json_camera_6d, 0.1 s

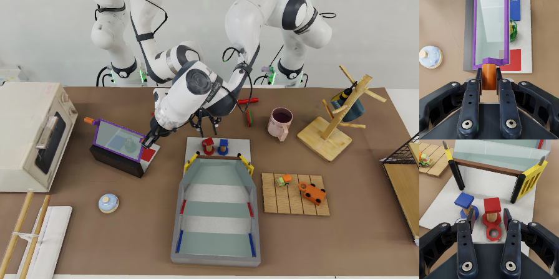R -4 -22 1001, 21 98 3, -96 22 -15, 46. L -208 11 891, -53 44 72, 37 -64 67, 20. Camera 886, 1 -58 -82
{"right": {"position": [-0.004, -0.022, 1.001], "rotation": [0.156, -0.005, -0.988, -0.964, 0.216, -0.153], "gripper": 0.046}, "left": {"position": [-0.208, 0.011, 0.891], "rotation": [-0.761, -0.625, -0.173, 0.374, -0.642, 0.669], "gripper": 0.020}}

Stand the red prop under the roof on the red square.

{"right": {"position": [-0.004, -0.006, 1.001], "rotation": [0.156, -0.002, -0.988, -0.966, 0.211, -0.153], "gripper": 0.046}, "left": {"position": [-0.208, 0.011, 0.891], "rotation": [-0.761, -0.625, -0.173, 0.374, -0.642, 0.669], "gripper": 0.000}}
